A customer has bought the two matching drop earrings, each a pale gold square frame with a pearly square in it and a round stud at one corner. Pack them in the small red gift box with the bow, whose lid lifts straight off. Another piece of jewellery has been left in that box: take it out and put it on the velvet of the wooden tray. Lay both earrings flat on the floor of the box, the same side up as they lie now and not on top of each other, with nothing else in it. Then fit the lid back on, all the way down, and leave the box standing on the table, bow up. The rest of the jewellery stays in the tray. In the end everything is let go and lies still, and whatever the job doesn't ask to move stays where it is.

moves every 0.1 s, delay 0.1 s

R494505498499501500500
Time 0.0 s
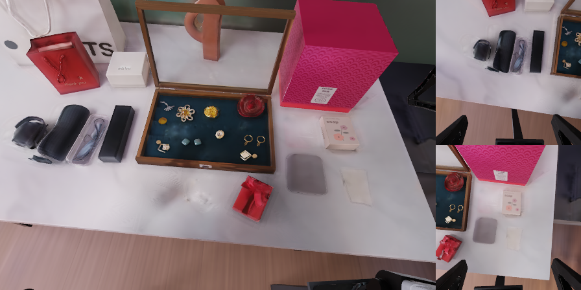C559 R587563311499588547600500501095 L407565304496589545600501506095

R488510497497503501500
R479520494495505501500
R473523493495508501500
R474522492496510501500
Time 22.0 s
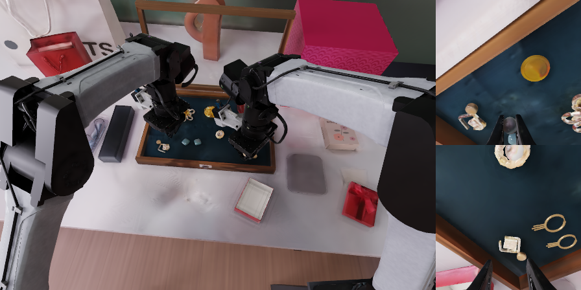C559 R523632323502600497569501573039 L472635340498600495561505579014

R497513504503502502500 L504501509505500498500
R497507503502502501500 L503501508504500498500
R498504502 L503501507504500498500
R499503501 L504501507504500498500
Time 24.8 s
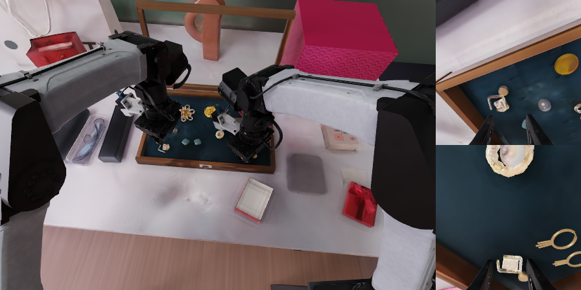C559 R522635324501600499570500571039 L468628333498600495545505589038

L498480490504494498500
L498480490504495498500
L499480492504496498500
L500479494504498498500
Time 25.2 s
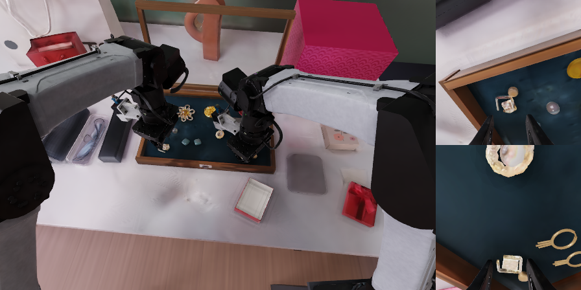C559 R522635324501600499570500571039 L467628330498600496540505592038

L501479497504499498500
L500479496503500498500
L500480496503500499500
L500480495
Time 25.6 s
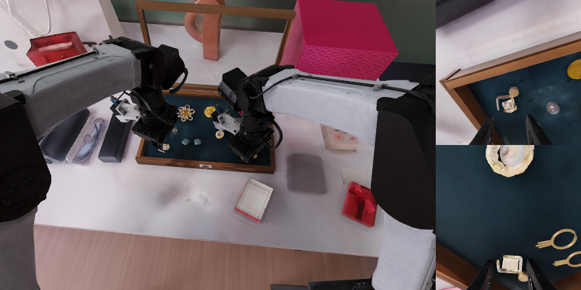C559 R522635324501600499570500571039 L467628331499600497539503592038

L500482496
L500487495
L499496495
L499502496
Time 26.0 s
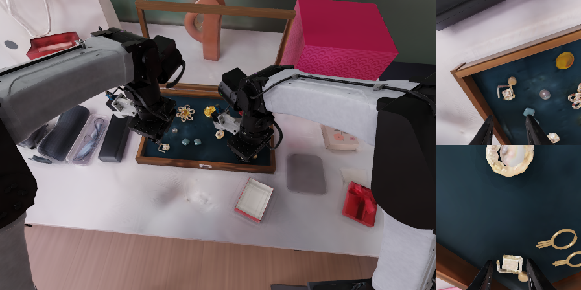C559 R522635324501600499570500571039 L468622330500600500539500592038

L499503498
L499502500
L500502500
L500502501
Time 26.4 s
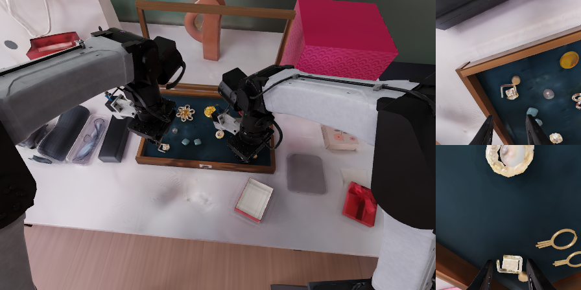C559 R522635324501600499570500571039 L468622329500600499539501592038

L500502501
L500502501
L500502501
L500502501
L500502501
L500502501
L500502501
R500500500500500500483 L501512501
R500500500500500500483 L502522500
R500499500500500500491 L501532499
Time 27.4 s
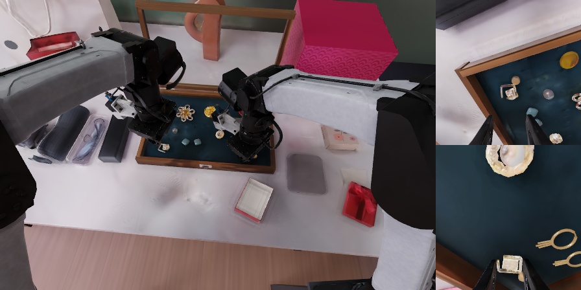C559 R522635324501600499570500571026 L468624329500600499539501592038

L502537501
R500491500 L502532504
R499482500 L502525505
R499467499501500501506 L502515505
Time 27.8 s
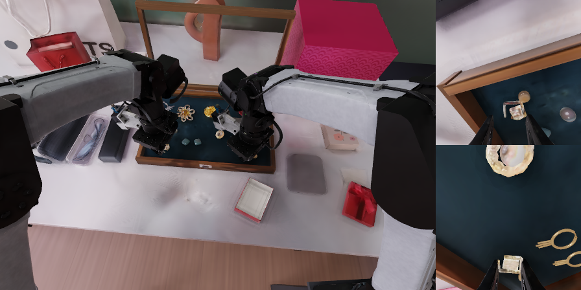C559 R523635323501600498570500571025 L468633328499600498539502592038

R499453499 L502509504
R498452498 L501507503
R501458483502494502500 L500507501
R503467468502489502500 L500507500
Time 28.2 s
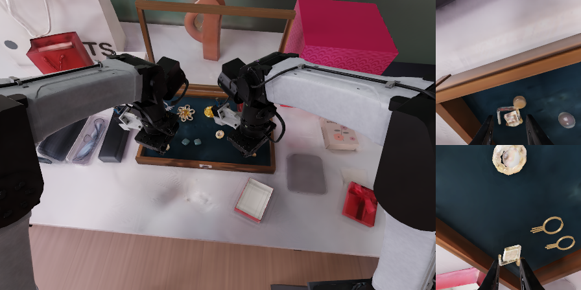C559 R523627323501600498570500571022 L468634329500600500539500592038

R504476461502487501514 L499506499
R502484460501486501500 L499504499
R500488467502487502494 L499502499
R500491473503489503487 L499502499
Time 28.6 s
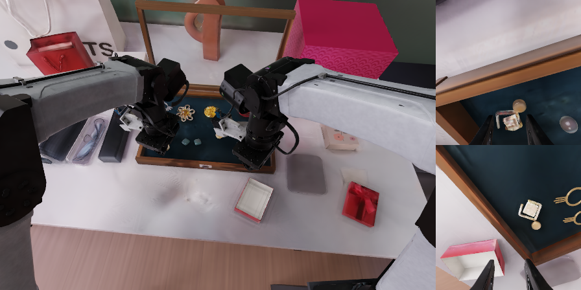C559 R525624310503600496561501579030 L468635329500600500539500592038

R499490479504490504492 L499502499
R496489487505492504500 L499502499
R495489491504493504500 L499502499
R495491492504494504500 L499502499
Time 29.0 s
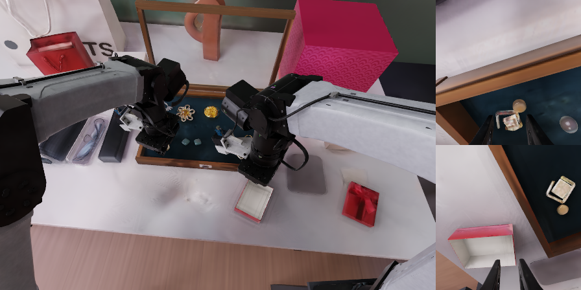C559 R526624303503600496555501584022 L468635329500600500539500592038

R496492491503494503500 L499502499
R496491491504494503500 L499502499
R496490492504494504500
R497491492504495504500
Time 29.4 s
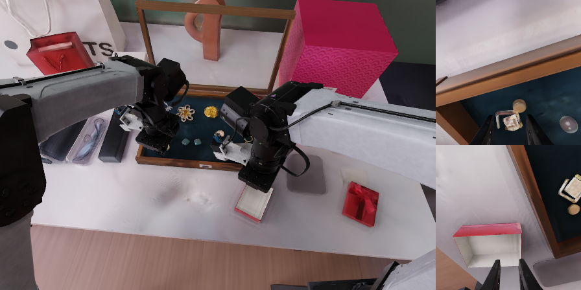C559 R526625300503600497551501586022 L468635329500600500539500592038

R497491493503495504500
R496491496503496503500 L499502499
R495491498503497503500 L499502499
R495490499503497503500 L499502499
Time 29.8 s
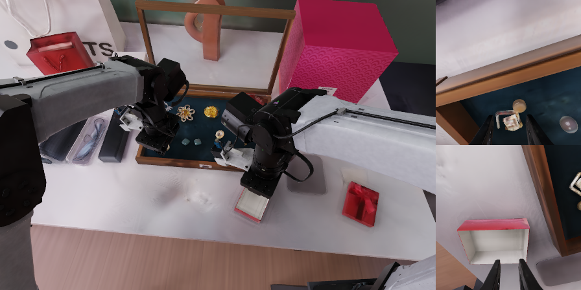C559 R527625298503600497550501587022 L468635329500600500539500592038

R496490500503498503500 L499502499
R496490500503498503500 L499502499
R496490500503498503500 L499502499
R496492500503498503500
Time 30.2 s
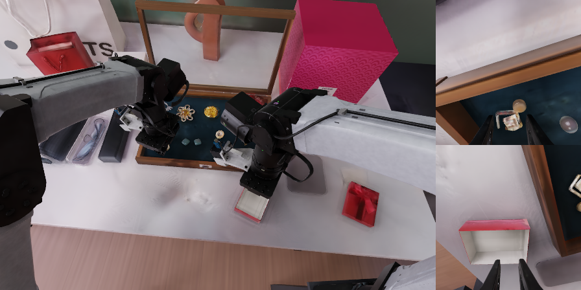C559 R526624298502600498549501587022 L468635329500600500539500592038

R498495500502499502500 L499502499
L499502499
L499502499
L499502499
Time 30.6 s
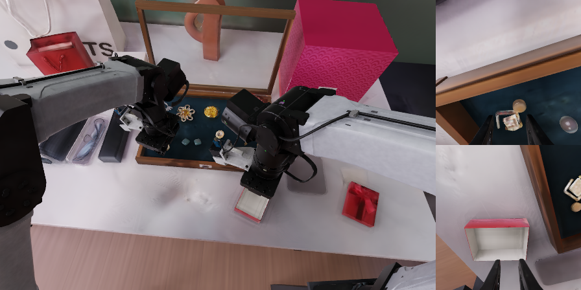C559 R526622298500600500548500588022 L468635329500600500539500592038

L499502499
L499502499
R498498510500504500518 L499502499
R496496519500507500518
R492495533500513500510
R491496542499517500500 L499502499
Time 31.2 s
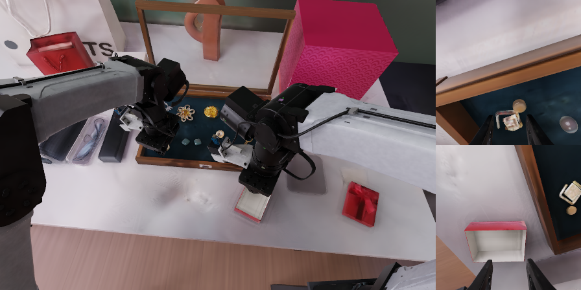C559 R523621303498600502550499587039 L468635329500600500539500592038

R496500536498517499500 L499502499
R498504531497516498500 L499502499
R499505526496515497500 L499502499
R497506525497514498500
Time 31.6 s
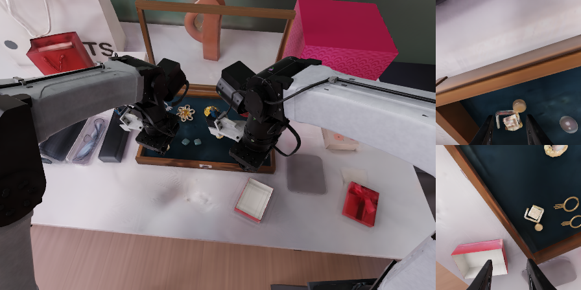C559 R520620314498600502562499579039 L468635329500600500539500592038

R499507522497513498500 L499502499
R502506514497511498500
R502506513497510498500
R502507512497509498500
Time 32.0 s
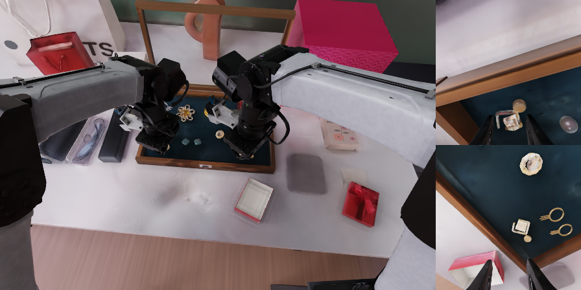C559 R519621320499600502568499573039 L468635329500600500539500592038

R502507512497508498500 L499502499
R502508511497508499500 L499502499
R502507511498508499500
R501507511498508499500 L499502499
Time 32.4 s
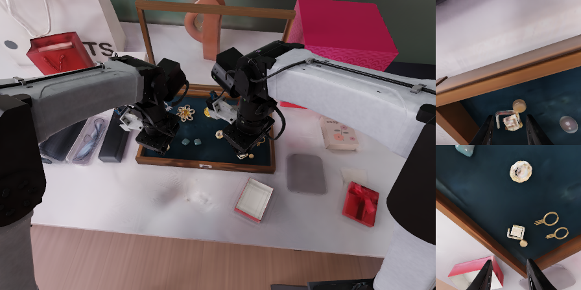C559 R519622323499600502571500570039 L468635329500600500539500592038

R501507511498507499500
R502507508498506498500 L499502499
R503506505497505498500
R503506503497504498500 L499502499
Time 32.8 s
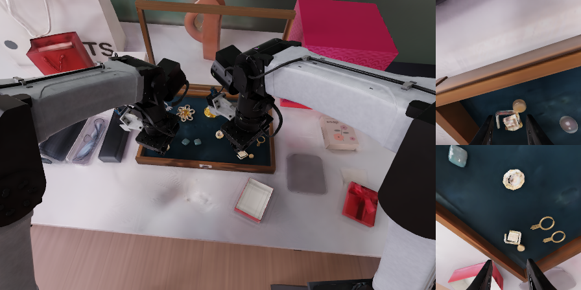C559 R518622325499600502573500568039 L468635329500600500539500592038

R503505503498504499500 L499502499
R503506503498504499500
R503506503498504499500 L499502499
R503505503498503499500 L499502499
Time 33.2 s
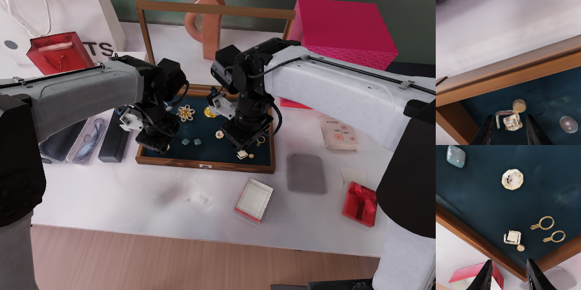C559 R518623325499600501575500567039 L468635329500600500539500592038

R502503502
hold
L499502499
hold
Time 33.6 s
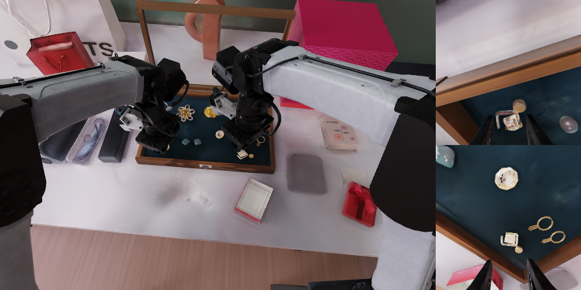C559 R519623326500600500576500565039 L468635329500600500539500592038

L499502499
L499502499
R500510500500502500500 L499502499
R501517500500504500500 L499502499
R501520499500504500500 L499502499
R502523499499503500500 L499502499
R501521500 L499502499
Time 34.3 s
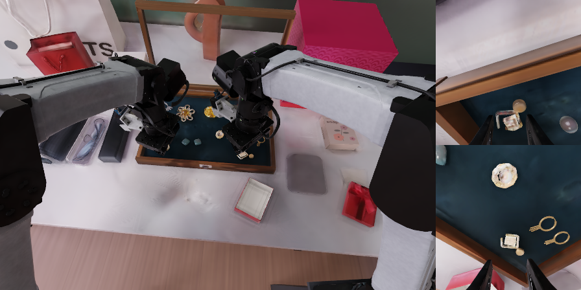C559 R520627325501600499578500563039 L468635329500600500539500592038

R500519501 L499502499
R500518500
R500516500
R500514500 L499502499
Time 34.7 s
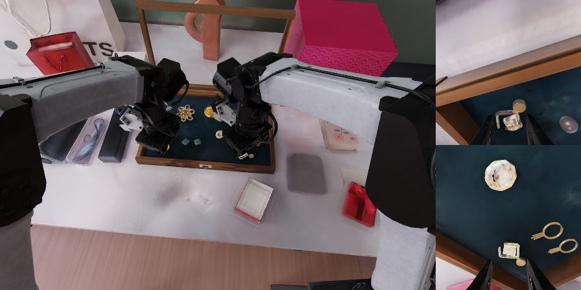C559 R520631325501600499578500562039 L468635329500600500539500592038

R500513499 L499502499
R501514499 L499502499
R501515498 L499502499
R501513498
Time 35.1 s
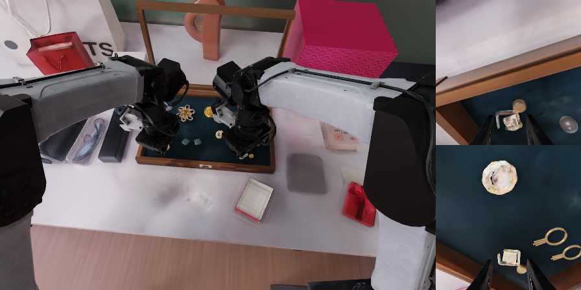C559 R520633325500600500578500562039 L468635329500600500539500592038

R501510498 L499502499
R501507498 L499502499
R501507498
R501507498 L499502499
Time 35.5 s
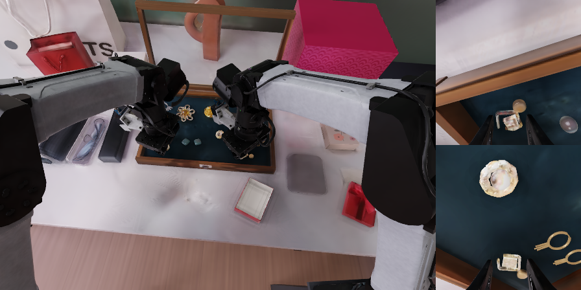C559 R519634326500600500578500562039 L468635329500600500539500592038

R501505498
R500503499 L499502499
L499502499
hold
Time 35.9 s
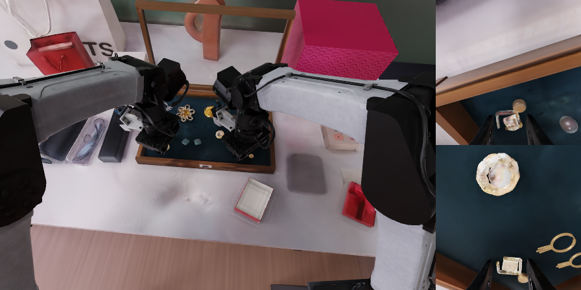C559 R520635325500600499578500562039 L468635329500600500539500592038

L499502499
hold
L499502499
L499502499
R501500499500500499482
R501500500500500499482
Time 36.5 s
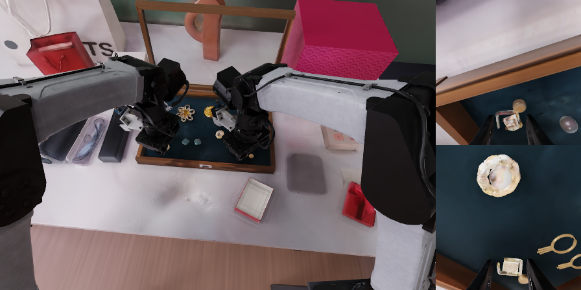C559 R520635325500600499578500562036 L468635329500600500539500592038

R501500500500500499491 L500502499
L499502499
L499502499
L499502499
L499502499
L499502499
R499489500 L499502499
R499478501
R500461496501498500500
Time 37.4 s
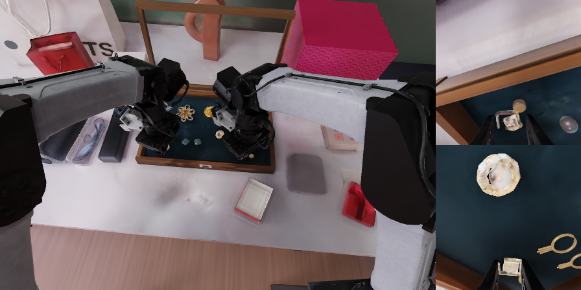C559 R520635325501600499578500562026 L468635329500600500539500592038

R501447491501496501500
R506454475501489501500
R508461463502484502500 L499502499
R507472462502482502500 L499502499
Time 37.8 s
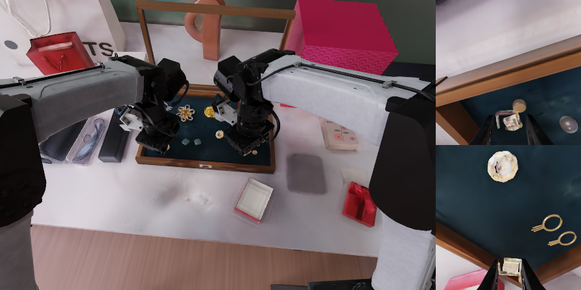C559 R522625321501600498576500565025 L468635329500600500539500592038

R505483461502481501500
R503490467502481502500 L499502499
R503492470502483502500
R500489477504484504500
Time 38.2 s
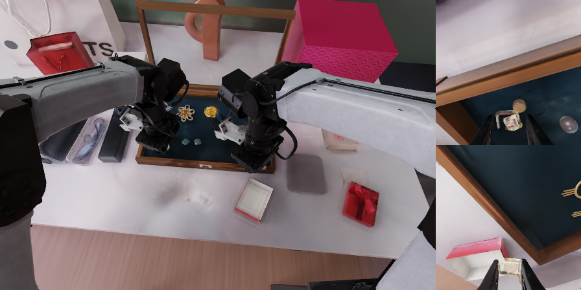C559 R525625307504600495564502576025 L468635329500600500539500592038

R497487488505489504500
R497488490505490504500 L499502499
R497490491504491504500 L500502499
R499492489504490503500
